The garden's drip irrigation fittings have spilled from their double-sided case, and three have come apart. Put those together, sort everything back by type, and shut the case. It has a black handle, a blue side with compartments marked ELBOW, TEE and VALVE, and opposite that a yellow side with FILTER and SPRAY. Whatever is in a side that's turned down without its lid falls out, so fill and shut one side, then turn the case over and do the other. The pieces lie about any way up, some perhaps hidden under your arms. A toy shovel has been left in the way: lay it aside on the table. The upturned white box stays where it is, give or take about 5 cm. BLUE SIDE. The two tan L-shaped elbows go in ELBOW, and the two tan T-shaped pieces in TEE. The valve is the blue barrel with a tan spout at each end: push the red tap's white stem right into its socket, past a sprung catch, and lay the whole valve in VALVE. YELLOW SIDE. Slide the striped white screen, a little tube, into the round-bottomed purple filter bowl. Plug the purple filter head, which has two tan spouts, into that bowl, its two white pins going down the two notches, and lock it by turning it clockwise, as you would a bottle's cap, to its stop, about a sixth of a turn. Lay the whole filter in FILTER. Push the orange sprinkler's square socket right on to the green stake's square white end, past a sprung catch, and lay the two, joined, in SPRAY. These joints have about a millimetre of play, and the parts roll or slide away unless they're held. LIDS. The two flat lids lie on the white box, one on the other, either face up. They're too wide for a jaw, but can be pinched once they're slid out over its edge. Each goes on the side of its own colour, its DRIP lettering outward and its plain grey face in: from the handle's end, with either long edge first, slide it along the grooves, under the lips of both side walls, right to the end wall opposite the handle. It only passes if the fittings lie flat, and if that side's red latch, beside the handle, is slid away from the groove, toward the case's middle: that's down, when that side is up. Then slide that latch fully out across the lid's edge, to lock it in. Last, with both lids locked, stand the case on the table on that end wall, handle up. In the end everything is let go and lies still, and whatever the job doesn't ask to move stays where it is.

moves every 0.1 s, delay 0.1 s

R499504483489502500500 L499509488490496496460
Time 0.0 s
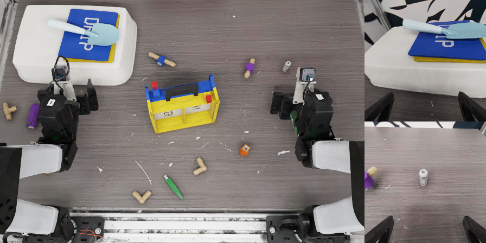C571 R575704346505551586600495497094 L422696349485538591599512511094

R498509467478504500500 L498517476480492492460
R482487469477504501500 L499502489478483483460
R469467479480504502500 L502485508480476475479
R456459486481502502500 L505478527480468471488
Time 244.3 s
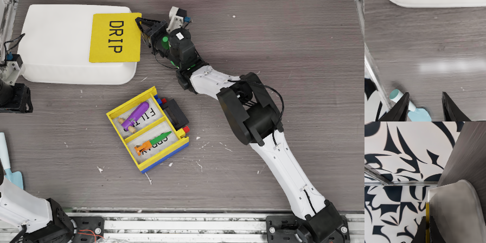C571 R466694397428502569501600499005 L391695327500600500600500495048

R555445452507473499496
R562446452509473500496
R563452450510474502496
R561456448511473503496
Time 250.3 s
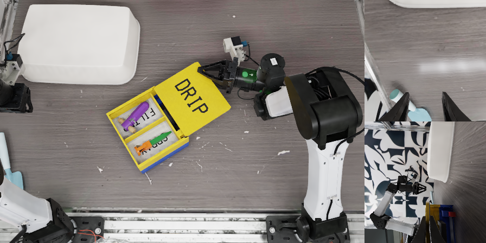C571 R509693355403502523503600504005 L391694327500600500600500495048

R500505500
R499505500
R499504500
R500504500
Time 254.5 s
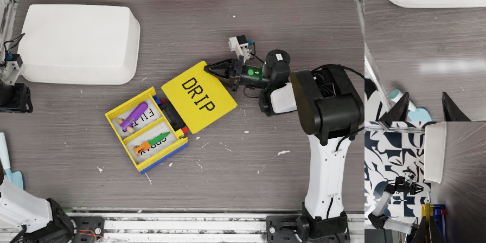C571 R513696358403504522505600504005 L391694327500600500600500495048

R501487500
R501487500
R501488501
R501489501
R500489502
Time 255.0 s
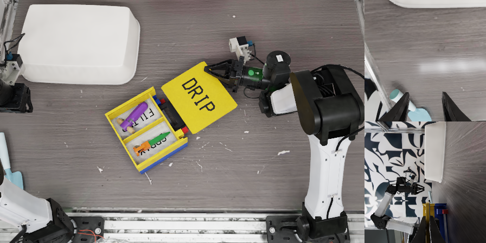C571 R513695357403504522504600502005 L391694327500600500600500495048

R500490501
R500492501
R500496501
hold
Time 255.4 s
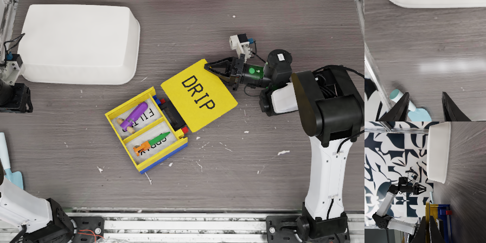C571 R513692357403503522503600503005 L391694327500600500600500495048

R500502500
R500502500
R501502500
R500502500
R500502500
R500502500
R500502500
R500502500
R500502500
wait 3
R499502500499501499496
R498501500
R495500498
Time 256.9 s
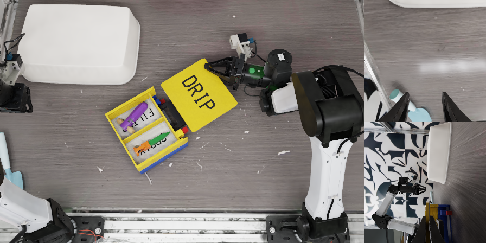C571 R513692358403503523504600503005 L391694327500600500600500495048

R490498495
R487496492
R486495491
R489494493
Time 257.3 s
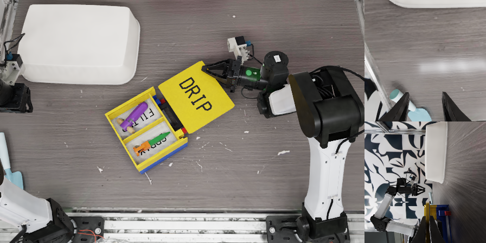C571 R511694356403504523505600501005 L391694327500600500600500495048

R491495495
R494495496503500501496
R495496497504500501496
R495497497504499501496
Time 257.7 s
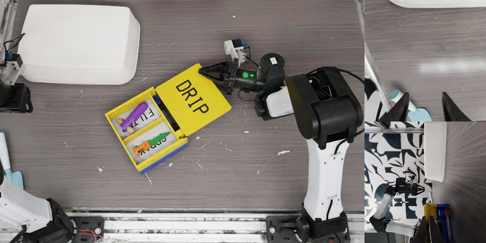C571 R510695355403505523505600500005 L391694327500600500600500495048

R495499497503499501496
R494500497
R495502497
R495502497
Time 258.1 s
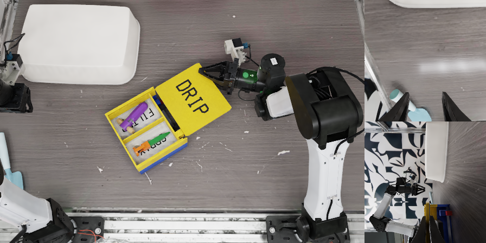C571 R510694355403504524505600501005 L391694327500600500600500495048

R495502497
R495503497
R495503496
R495504497
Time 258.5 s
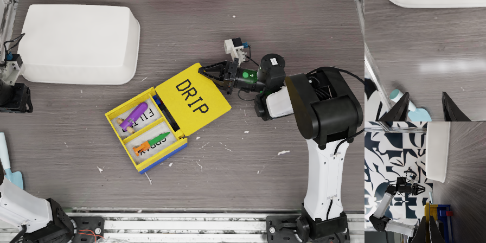C571 R509693355403504523504600503005 L391694327500600500600500495048

R497505497
R498505498
R499505498
R499504498
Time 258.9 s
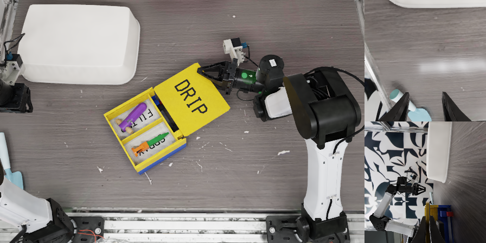C571 R509693355403503524504600503005 L391694327500600500600500495048

R499504498
R499503498
R499503498
R499503498
R499502498
R499502499
R499502499
R499502499
R499502499
R499502498
R498503497
R497503497
R497503496
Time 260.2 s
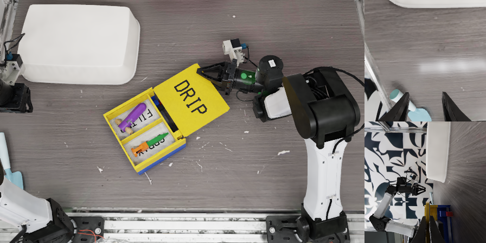C571 R508694355403503524504600502005 L391694327500600500600500495048

R497503496
R497503496
R496502496
R496501496
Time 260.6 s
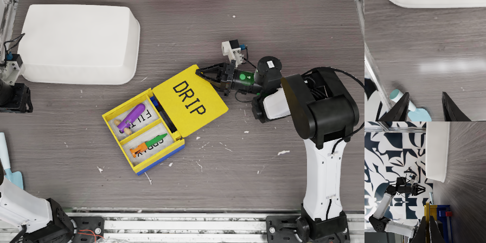C571 R507694354403503524504600502005 L391694327500600500600500495048

R495501495
R494501494
R494501494
R495500494
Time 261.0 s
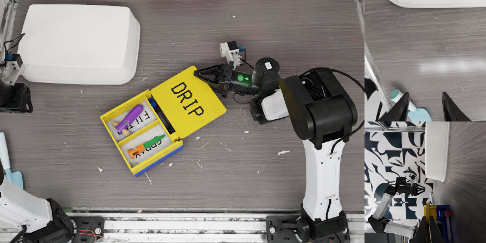C571 R506695353403504524504600501005 L391694327500600500600500495048

R497500496
R498499497
R499499497
R499499497
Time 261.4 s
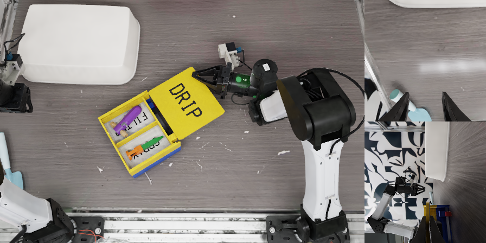C571 R505695353403504524504600501005 L391695327500600500600500495048

R500499498
R500499498
R500499498
R500499498
R502496498501499499496
R504493498501498500496
R511491502
R518488505
R523489510502498500496
R526487514504499500496
R520485512506500501496
R511486509506502501496
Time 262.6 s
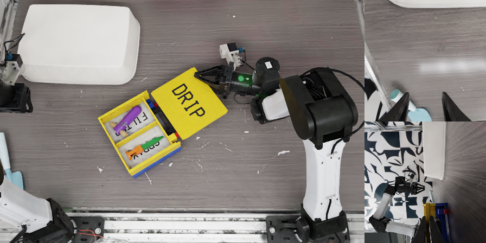C571 R507696353403505522504600498005 L391695327500600500600500495048

R505487505505502501496
R503487503505501501496
R505487505505502501496
R506487505505502501496
R506487505505502501496
R506487505505502501496
R506487505505502501496
R506487505505502501496
R505488504505502501496
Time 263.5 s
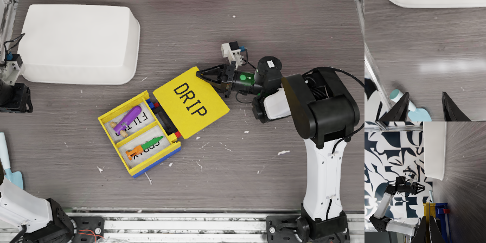C571 R508695353403504522504600499005 L391695327500600500600500495048

R505489504504501500496
R504490504503501500496
R503493503
R502496503
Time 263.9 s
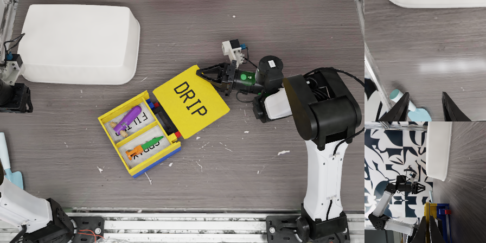C571 R508693353403503522504600504005 L391695327500600500600500495048

R502499502
R502499502
R502499502
R501499502
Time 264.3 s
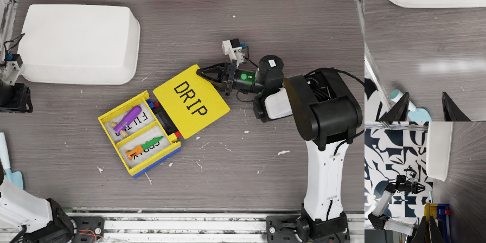C571 R508693354403504523505600504005 L391695327500600500600500495048

R500498501
R499498501
R499497500
R499497500
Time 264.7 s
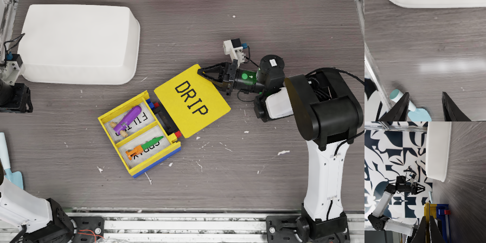C571 R509693354403504523505600503005 L391695327500600500600500495048

R499498500
R499499500
hold
hold
